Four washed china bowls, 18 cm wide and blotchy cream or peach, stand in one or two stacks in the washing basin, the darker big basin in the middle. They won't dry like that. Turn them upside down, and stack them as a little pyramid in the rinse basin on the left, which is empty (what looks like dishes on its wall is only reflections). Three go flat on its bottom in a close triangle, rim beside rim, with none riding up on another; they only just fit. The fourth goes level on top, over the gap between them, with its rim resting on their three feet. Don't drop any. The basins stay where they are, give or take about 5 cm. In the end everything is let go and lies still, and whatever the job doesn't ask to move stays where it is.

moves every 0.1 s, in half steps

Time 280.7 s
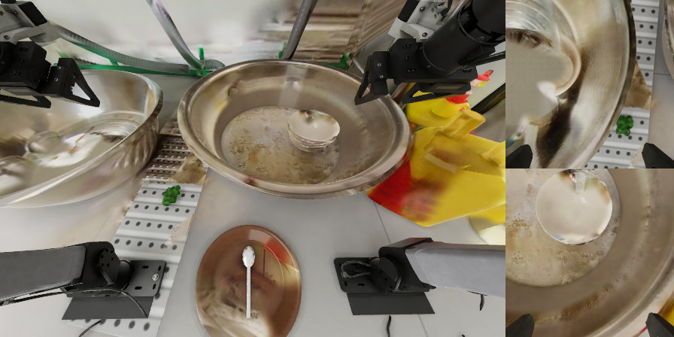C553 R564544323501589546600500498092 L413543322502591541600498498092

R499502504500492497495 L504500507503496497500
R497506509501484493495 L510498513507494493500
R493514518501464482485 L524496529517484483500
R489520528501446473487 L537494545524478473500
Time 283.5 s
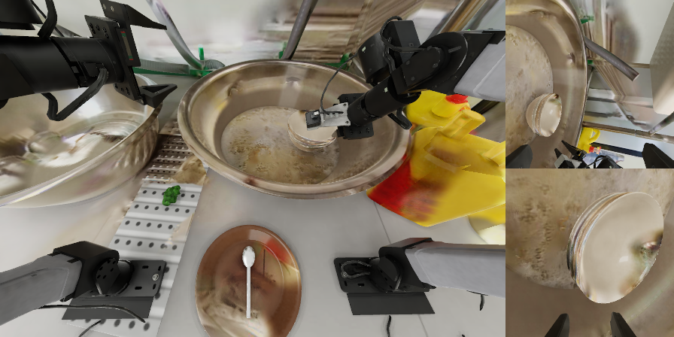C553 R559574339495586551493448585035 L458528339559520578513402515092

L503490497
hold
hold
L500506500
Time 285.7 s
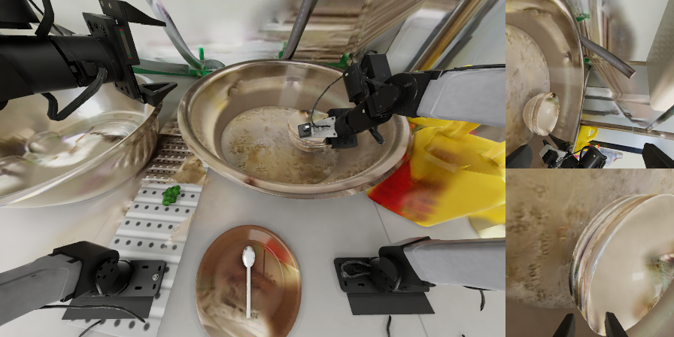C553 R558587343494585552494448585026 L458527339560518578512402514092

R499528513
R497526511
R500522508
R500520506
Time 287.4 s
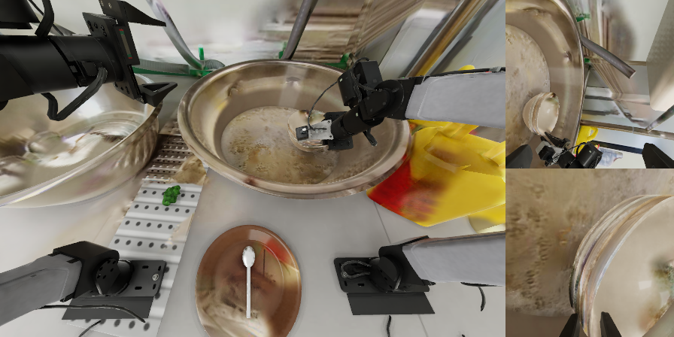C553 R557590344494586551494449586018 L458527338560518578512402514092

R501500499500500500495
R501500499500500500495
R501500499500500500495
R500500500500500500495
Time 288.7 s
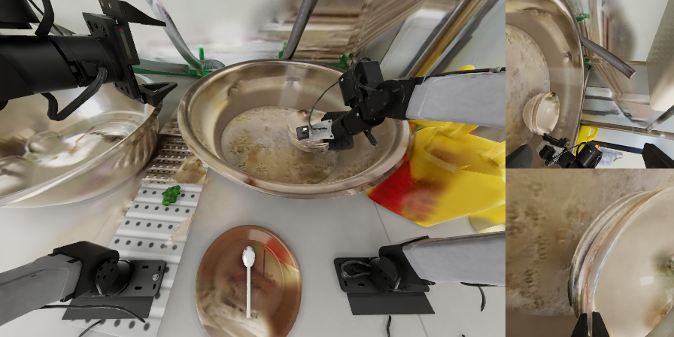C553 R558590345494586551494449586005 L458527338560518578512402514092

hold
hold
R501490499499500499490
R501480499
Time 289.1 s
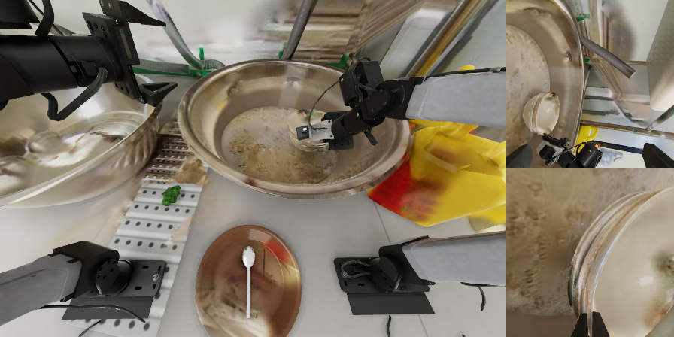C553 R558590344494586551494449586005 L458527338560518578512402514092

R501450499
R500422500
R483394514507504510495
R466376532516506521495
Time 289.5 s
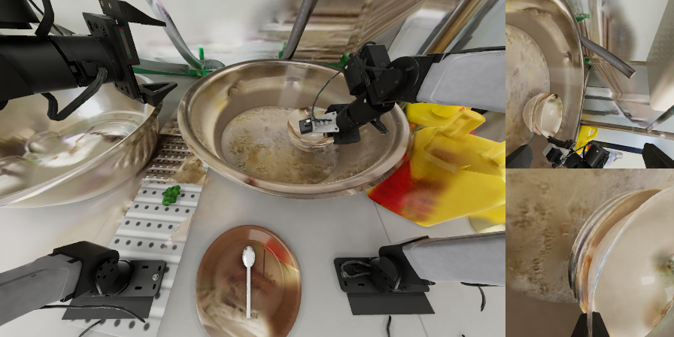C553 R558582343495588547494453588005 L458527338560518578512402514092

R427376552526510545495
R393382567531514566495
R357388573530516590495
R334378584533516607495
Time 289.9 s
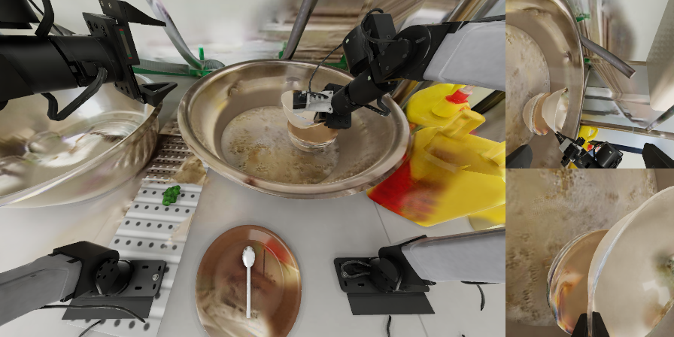C553 R545574348477583551512450586005 L458527338560518578512402514092

R324358586534512617495
R322336583537508623495
R330330566534502620495
R338328552530494616495
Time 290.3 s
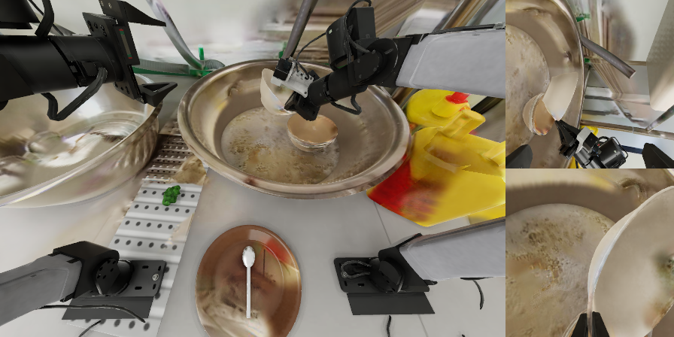C553 R525567355451566556538458583005 L458527338560518578512402514092

R350338528523486609495
R362352508517478603495
R374360483511472597495
R382362469511466595495
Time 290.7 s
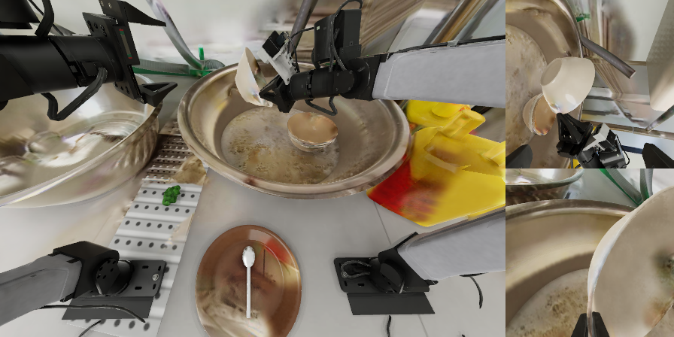C553 R504558356424539552549484585005 L458527338560518578512402514092

R392358451510460590495
R400354439511456586495
R414356425510452579495
R425358416511450575495
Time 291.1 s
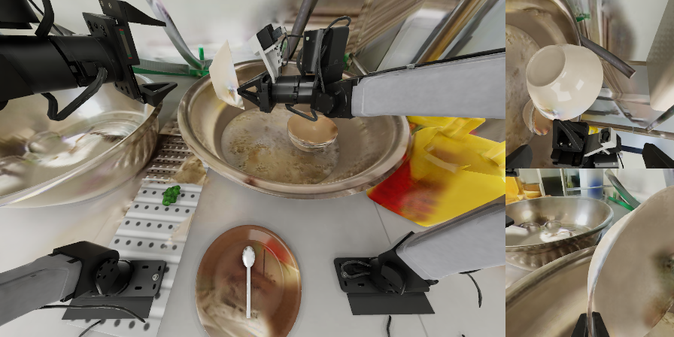C553 R490551348408516536537508592005 L458527338560518578512402514092

R444370417514454563495
R458382423515458554495
R475396437519468544495
R485406449520476536495
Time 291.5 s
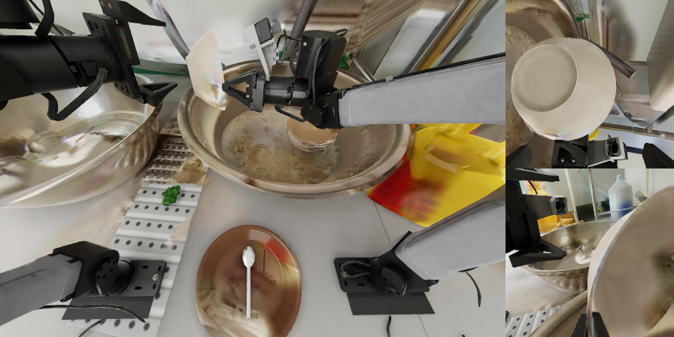C553 R483545340402500520520520596005 L458527338560518578512402514092

R492418459522482529495
R495426468523488525495
R497432475524492521495
R497436477524494521495
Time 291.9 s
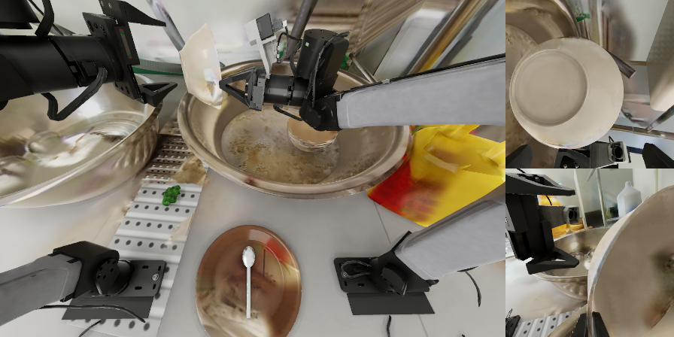C553 R482542338401495516514522596005 L458527338560518578512402514092

R498440479524494518495
R500440480524496518495
R500442480524496518495
R500444483523498517495
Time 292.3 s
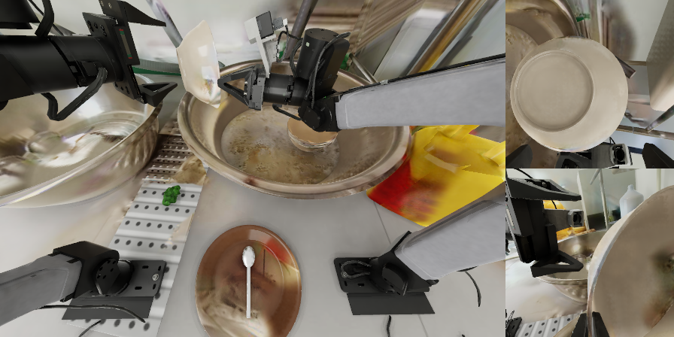C553 R481541337401493514512520597005 L458527338560518578512402514092

R503450486520498514495
R506458491517500511495
R506464494514500508495
R506470497513502507495
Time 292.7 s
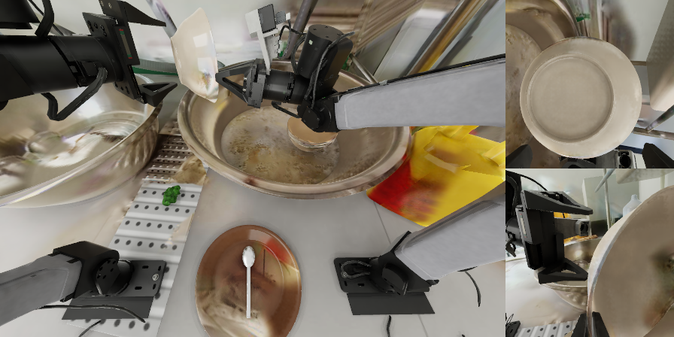C553 R481538336401488513511516598005 L458527338560518578512402514092

R504478499509502506495
R504482499506502503495
R503488500
R503490500
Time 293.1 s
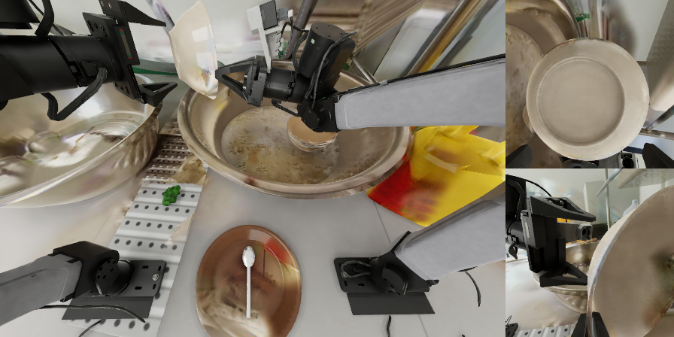C553 R481536336402487512510513599005 L458527338560518578512402514092

R503492500
R503492500
R503492500
R503494500
R501496501
hold
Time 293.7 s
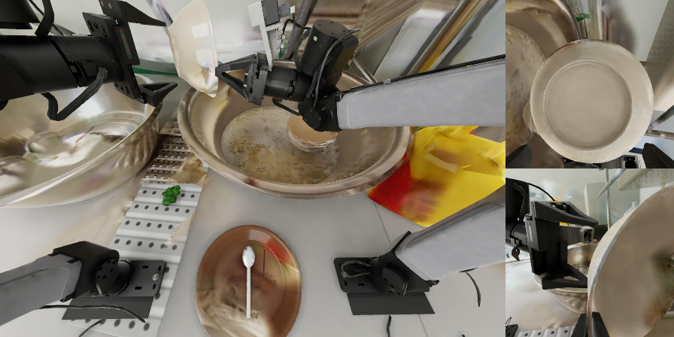C553 R482535335402486512510512599005 L458527338560518578512402514092

hold
R500502503
hold
hold
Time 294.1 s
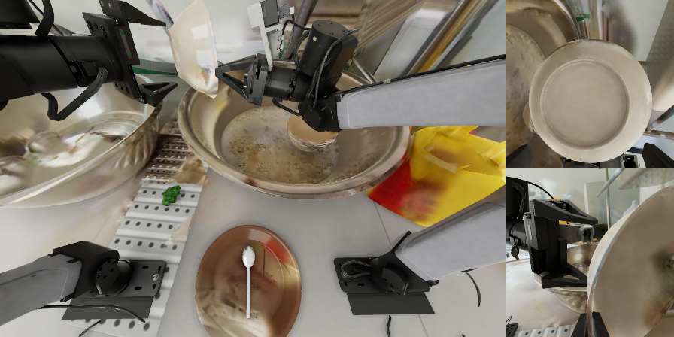C553 R481535335402487512510513599005 L458527338560518578512402514092

hold
hold
R500496500 L501500504500500497500
R500494497 L503502508
R500496497 L505506521501500493500
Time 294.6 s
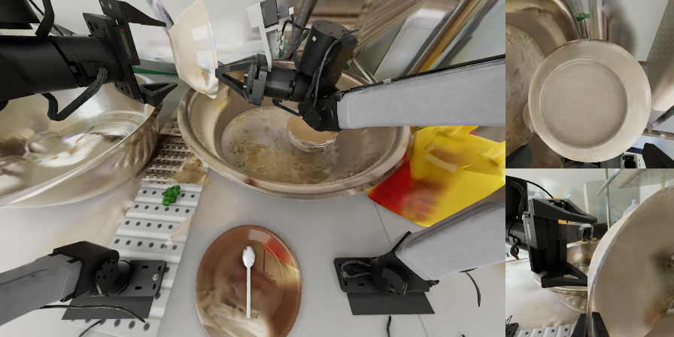C553 R481535335402487512511513599005 L458527339560518578512402513092

L506508534504500490500
L505506532504500490500
L503504534503502489500
L503496531503502489500
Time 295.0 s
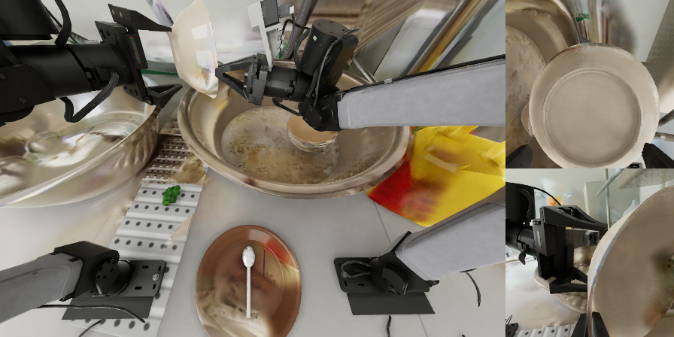C553 R482535335402487512511513599005 L459529342561516578511401512092

L500494531504502490500
L499498527501502493500
L496496524501502493500
L496496524500502494500
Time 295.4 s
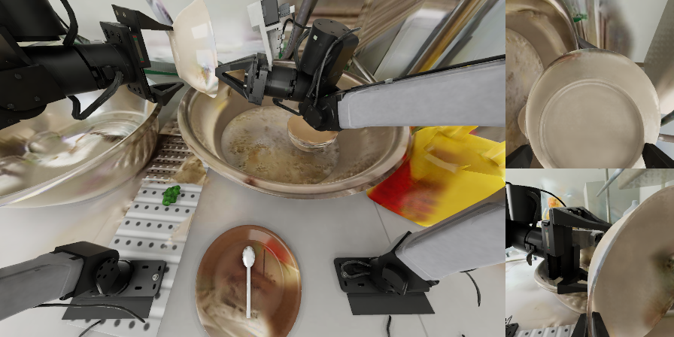C553 R482535335402487512511513599005 L459530344561515578510401512092

L493494527500502494500
L496492524501502493500
L495490523501500493500
L496488521
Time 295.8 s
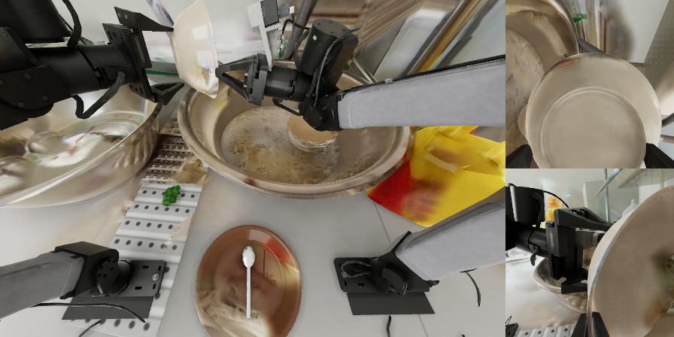C553 R482535335402487513511513598005 L458531346562515577509401512092

L496488518
L496490518
L496490516
L496490516
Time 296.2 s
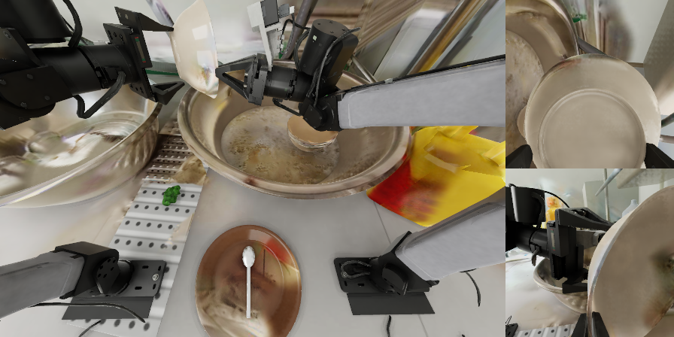C553 R482535335402487513511513598005 L458531346562515577509401511092

L496490516
L496490516
L496490513
L497490509
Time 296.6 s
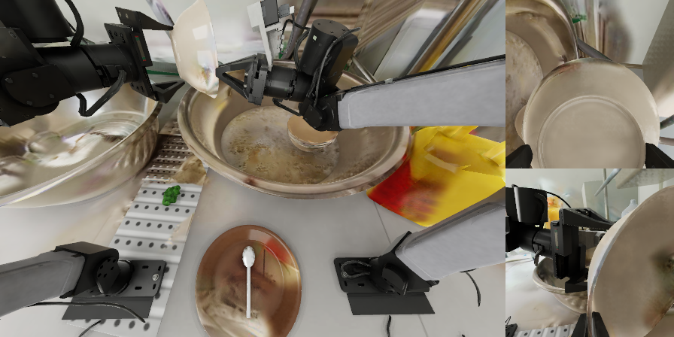C553 R482535336402487513512513598005 L458531348562514577507401512092

L500490503
L501490499
L501490499
L501492499
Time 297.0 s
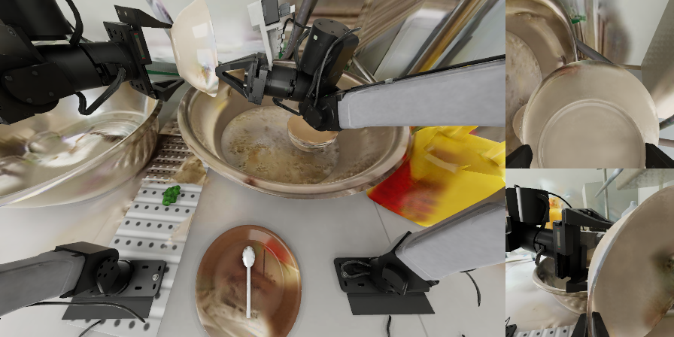C553 R482535336402486513512513599005 L458530349562514578506401512092

L501494499
hold
hold
hold
L501500499501502501460
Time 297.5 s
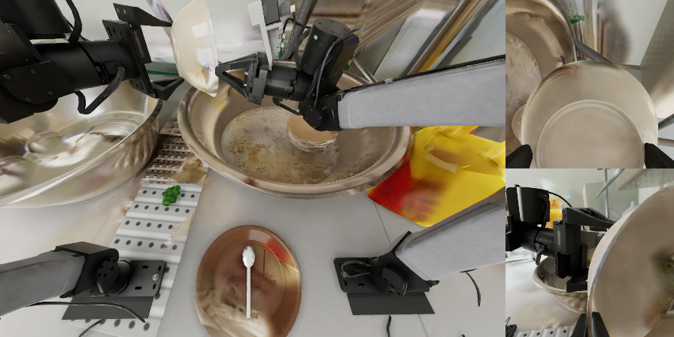C553 R482535335402486513511512599005 L458529349562513578506401512089

L501500499501502501460
L501500499499502501460
L501500499500502500460
L501500499500500500460
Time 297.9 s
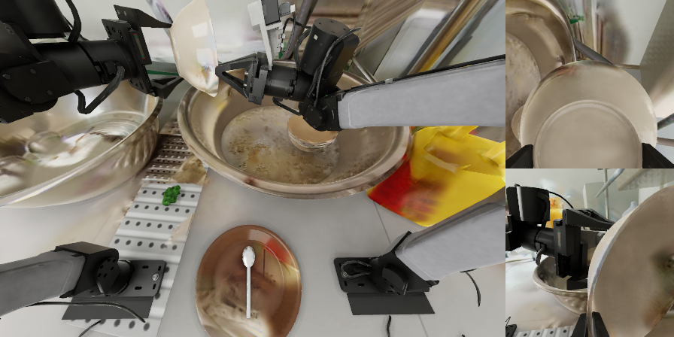C553 R482535335402486513511512599005 L458529349562513578506401512086

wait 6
R500502500500498500530
R500502500500498500530
R499506501499500499522
R497520506491500494500 L499492501
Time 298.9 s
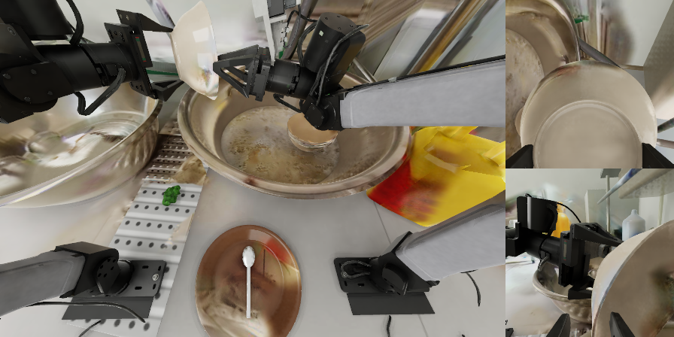C553 R482531334402483512511508599033 L458531348562515577507401514086

R494528509489500495500 L499490501
R494528509489500495500 L499490501
R504530507489500495500 L487490507506498506490
R514530505489500495500 L473490513504494510490
R533534512490504490500 L437492525505484524490
R551538519491510489500 L404492535502476535490
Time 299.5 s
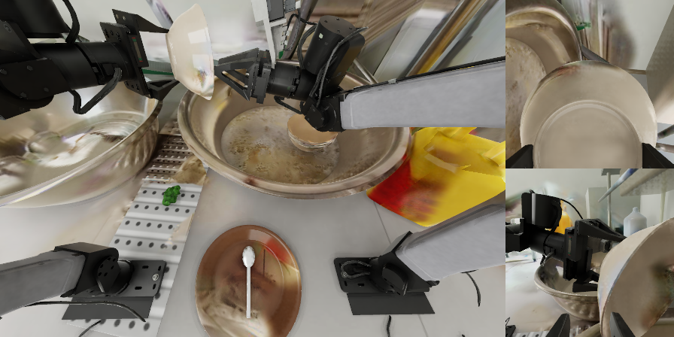C553 R484533335402484512511509599034 L453531351557518580512402514086

R563538536497524483500 L369492534498470551490
R564538549501534479500 L348498530492466560490
R557548561504542467500 L336512516485466567490
R555562576504550459500 L332526507478468568490
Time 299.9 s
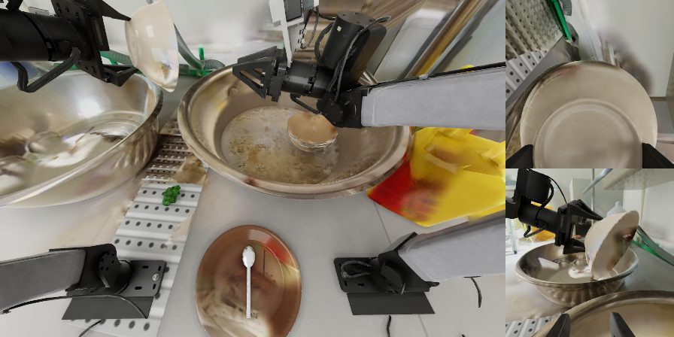C553 R492535340403492525525503597034 L430528356536530588533407518086

R561574578502554449500 L333540505468472567490
R566574578505556443500 L336548508466476564490
R579566568508552438500 L338558515461480560490
R589566558509548433500 L339566519458484557490
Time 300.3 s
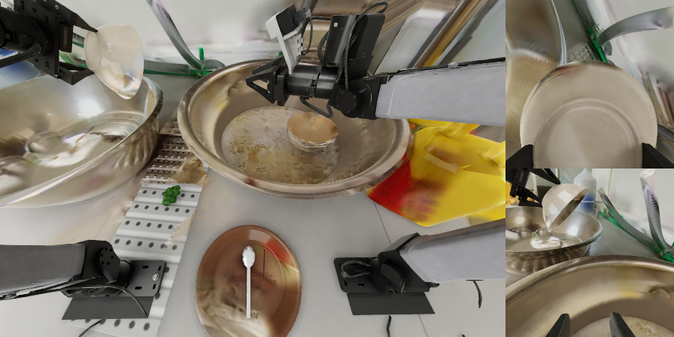C553 R499543348411511544543493590034 L407531360514547587552422534086

R600570544507544426500 L340572518457488553490
R607574531505538421500 L339574514457490550490
R618582514502532412500 L343582501457494544490
R626586500499526407500 L346586492454494542490
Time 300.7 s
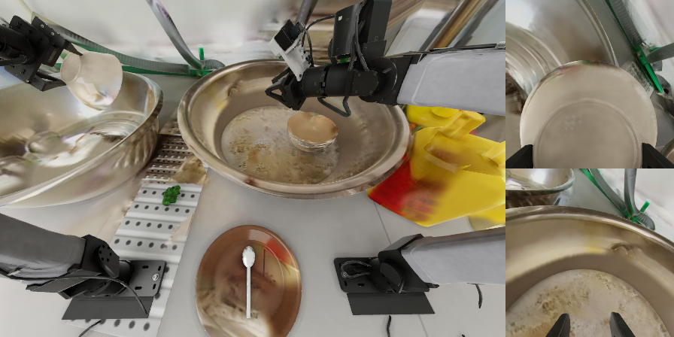C553 R514553354432540561553468579034 L378544366493566575565446553086

R641596478494520400500 L353596482452498537490
R652600461490514393500 L357604475451500533490
R660598441484504387500 L362610464451502530490
R666594427479496384500 L365614455449502526490
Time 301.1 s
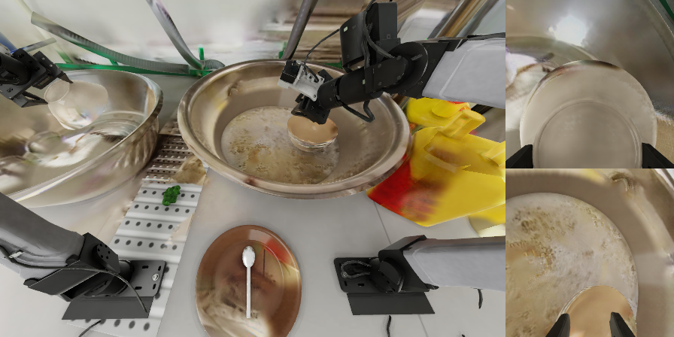C553 R533565349462567563535448577034 L356561366482577561571468563086

R653586423474492394500 L371616444449504523490
R640576424472490403500 L376614438449504521490
R607566442474492427500 L396606435451506516490
R583558455477494447500 L413596438455506512490
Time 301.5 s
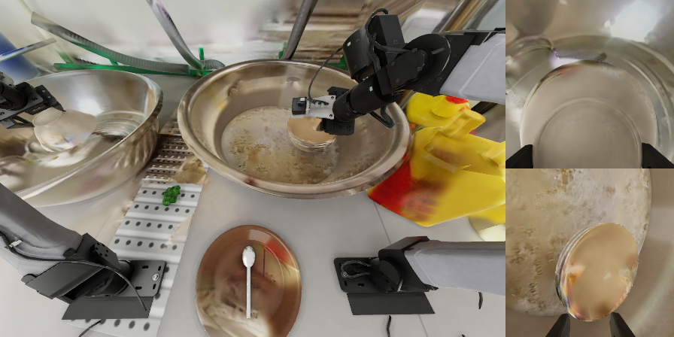C553 R549572341489582557508444583034 L336578360474586544573488567086

R558548469483498466500 L446572450465506508490
R542542477486500478500 L470554459473504505490
R529532481488502486500 L488534469480504503490
R525528483489504489500 L497524475486502500490
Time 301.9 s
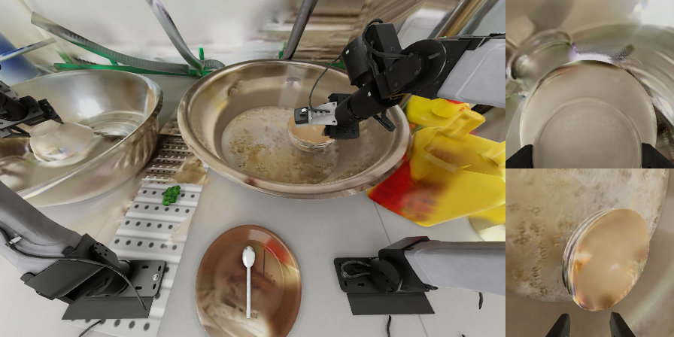C553 R552575340494584554501446584034 L331585357473588538576495565086

R524526484489504492500 L500524477487500499490
R524526484489506492500 L500524477487498499490
R522526483489506492500 L500524477487498499490
R518524484490504493500 L500524477487498499490
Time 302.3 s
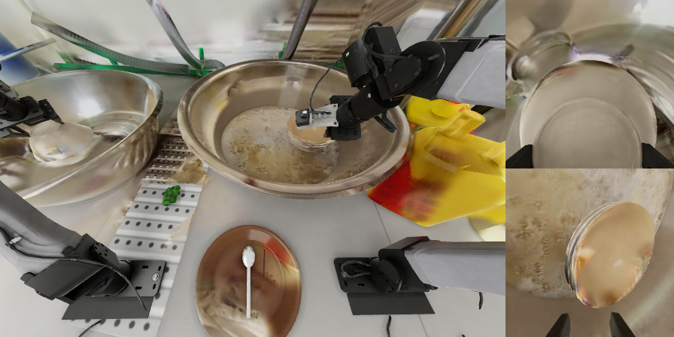C553 R554576339497585553501447585034 L331585357472588538576496565086

R511518489493502496500 L500524477489498497490
R508510494 L501524479489498497490
R503504500 L503524480490498496490
L503520483491498494490
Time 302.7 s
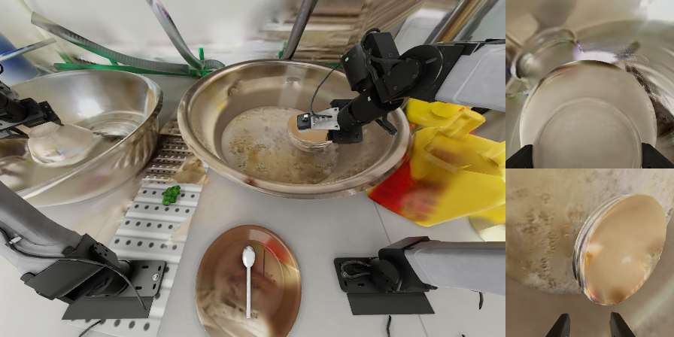C553 R556578338499586551501449586034 L330585356471589536576498565086

L504516487493498496490
L506512491496498496490
L504504496
L504500499
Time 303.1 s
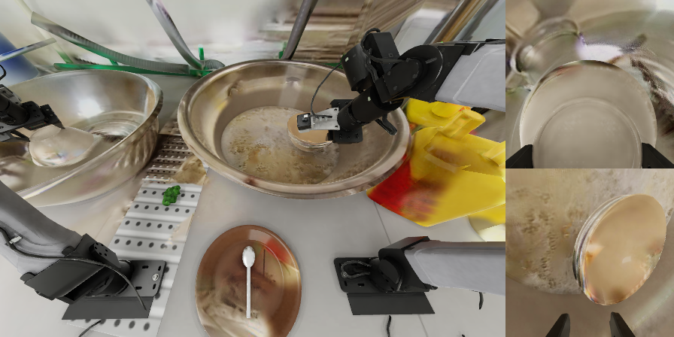C553 R556578338499586551501449586034 L330588354472590533575499566086

hold
hold
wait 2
R499510501 L496504504
R499520504 L489510506504500501490
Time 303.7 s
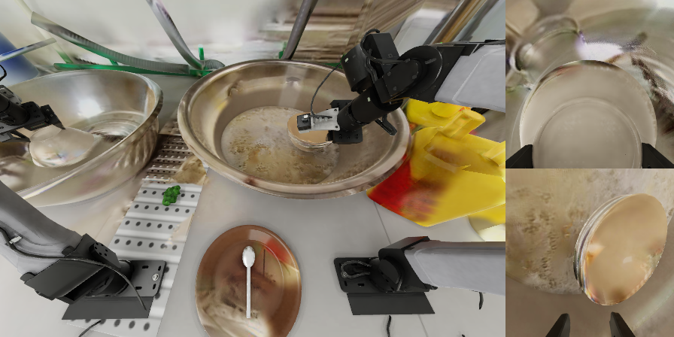C553 R556579337499587550501450587034 L330588354473590533575499566086

R500540511 L483524509506500503490
R499546524 L478536512507500504490
R498536528506502503500 L475530514509500506490
R495526534509502503500 L478522517509500506490
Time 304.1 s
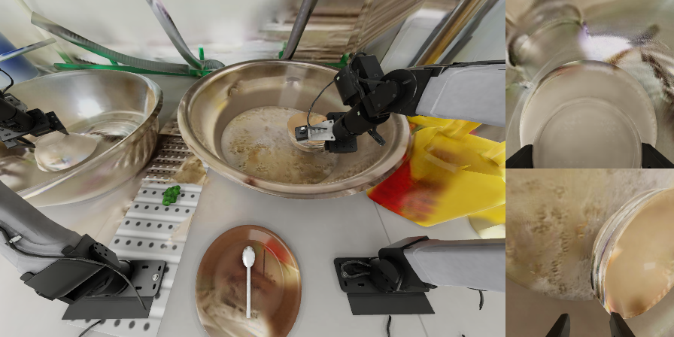C553 R557587337501589546500454589034 L329594353473591531575499567086

R492516537510500504500 L482510519510502507490
R495518537510500504500 L485504519510502507490
R496518533509500503500 L486504517510502507490
R495514528509500503491 L487502516509502506490
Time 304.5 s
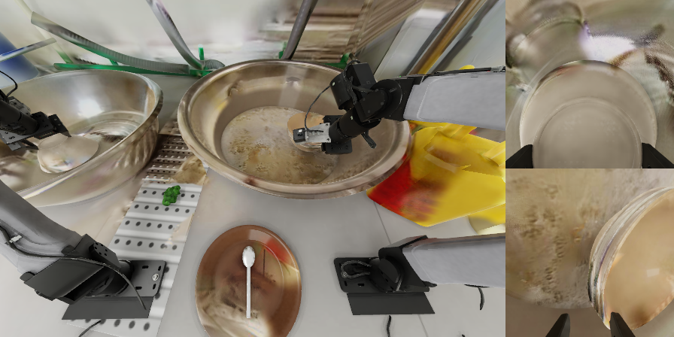C553 R557591340501588547501453588032 L328596353472591532574499567086

R492508528510500504491 L487502516509502506490
R493508527507500504494 L489500514509502506490
R495508526507500504500 L489502514507502504490
R495508523507500504500 L490502513507502504490
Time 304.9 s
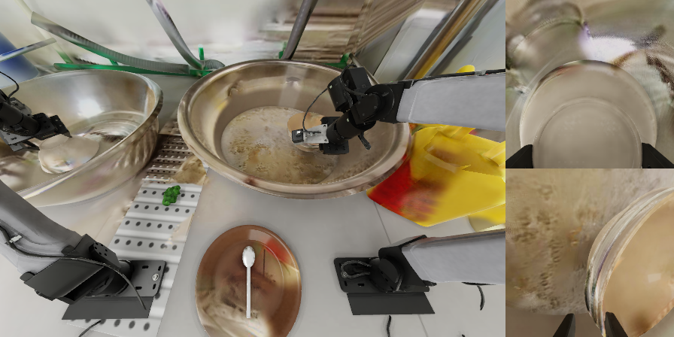C553 R557593342501588548501452588026 L328597354472590533575499567086

R493506521507498504500 L490502513507502504490
R493502518507498504500 L490502513507502504490
R493500518507500504500 L492502511506502503490
R493498516504500504500 L493500510
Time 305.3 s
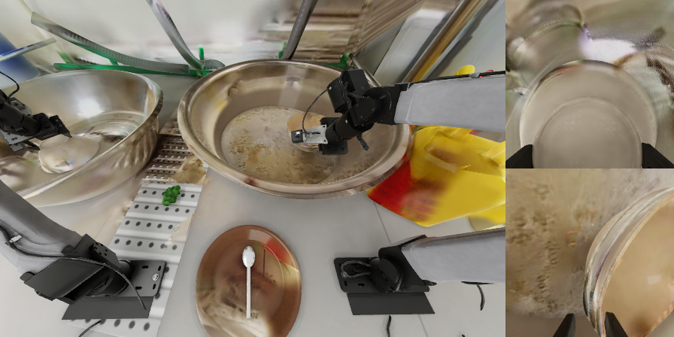C553 R557594342501587549501451587026 L328597354471590533575499567086

R493498513504500504500 L493500510
R493498513504500504500 L494500509
R493496513504500504500 L497500509
R493496513504500504500 L499500507
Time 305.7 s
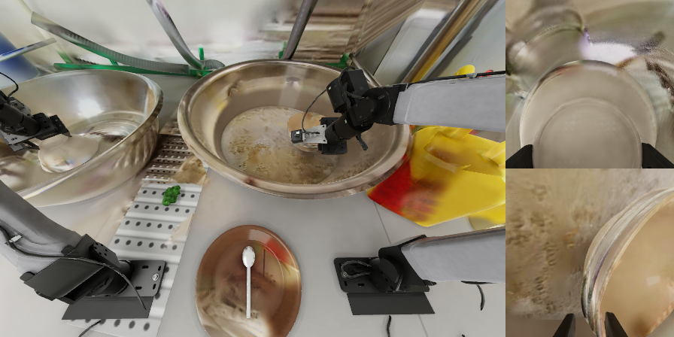C553 R557594343501587549501451587026 L327597355471589534575499567086

R494496509 L500500506
R496494507
R496496504
R497496503
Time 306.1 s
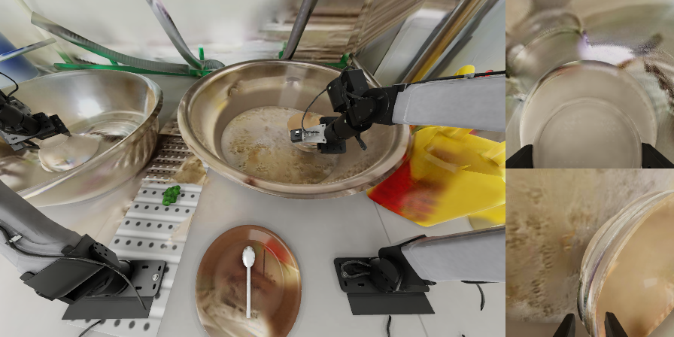C553 R556594344500587550501450587026 L327597355470589535575499566086

R499496501
hold
hold
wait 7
R499498501500500500495 L500500500500500500514
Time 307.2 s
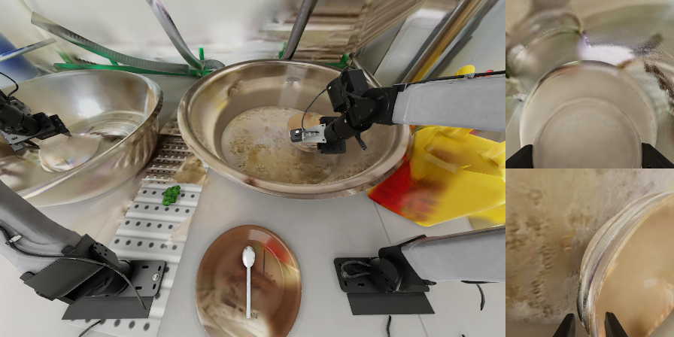C553 R556594344499587550501450587024 L327597355470589536575499566086

R499498501500500500495 L500500500500500500507
R499498501500500500495 L500500500500500500507
R500498500500500500495 L503502497
R501500499500500500495 L504504496
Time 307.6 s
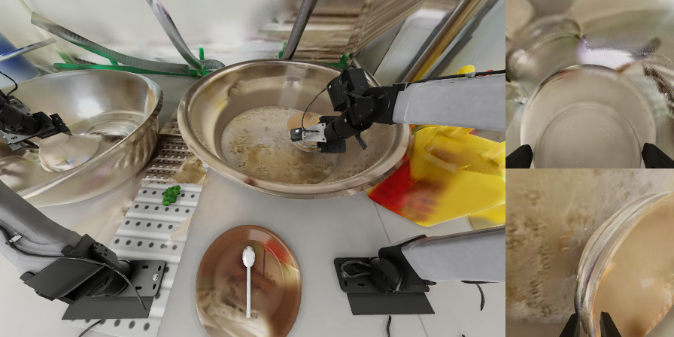C553 R556593344499586550501450586017 L326596356470588537575499566091

R501500499500500500495 L504504496
R501500499500500500495 L504504496
R501500499500500500495 L504504496
R501502499500500500495 L504504496
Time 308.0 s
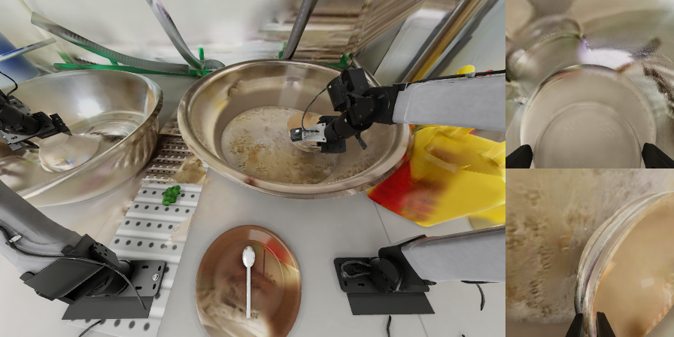C553 R556593344499586550501450586010 L326596356470588537575499566091

R501502499500500500495 L504504496
R499500499500500500495 L504504496
R499500499500500500495 L504504496
R499500499500500500495 L504504496
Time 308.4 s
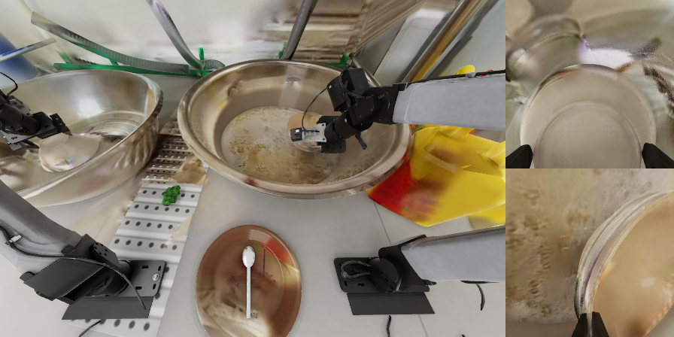C553 R556593344499586550502450586004 L327597356470588536575499566091

L504504496
L503502497
R499502499500500500508
R501500499
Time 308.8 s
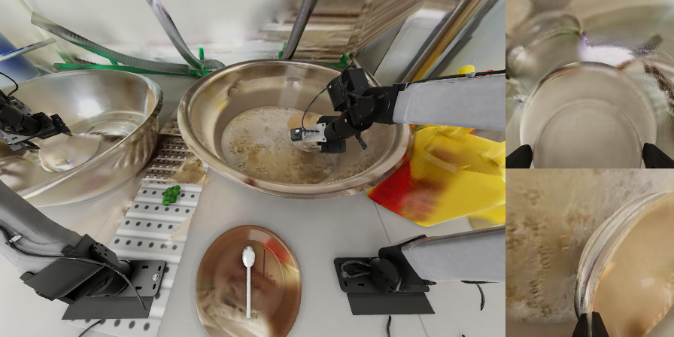C553 R556593344499586550502450586004 L327597355470589536575498566091

hold
hold
R499490499500500500490 L500498500
R499480499 L500496500
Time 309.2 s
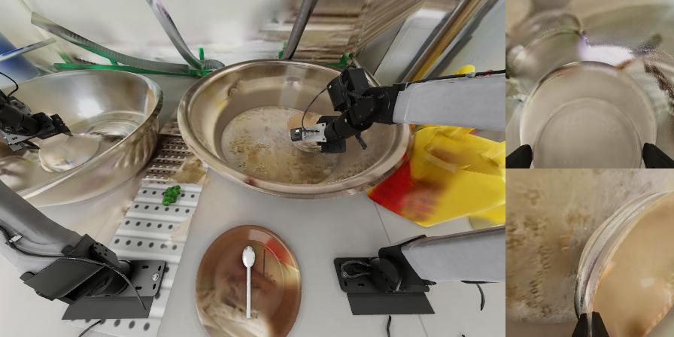C553 R556593344499586550502450586004 L327597355470589536575498566091

R501452499 L500488500
R503422500 L500480500
R485392513507502510496 L504456504
R466372526516504521496 L509432511506500503500
